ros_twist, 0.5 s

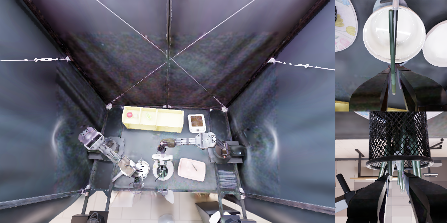R -158 29 121, -75 1 -66, 0 -100 -2, 15. L -158 189 145, 13 -5 -99, -19 98 -7, 5. Camera -216 3 1248, 44 -1 -90, 2 -100 2

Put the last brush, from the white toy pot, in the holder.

right_twist: {linear: {x: 0.026, y: -0.014, z: 0.041}, angular: {x: 0.01, y: -0.06, z: 0.02}}
right_gripper: {position: 0.015}
left_twist: {linear: {x: -0.003, y: -0.027, z: 0.031}, angular: {x: 0.02, y: 0.19, z: -0.06}}
left_gripper: {position: 0.000}
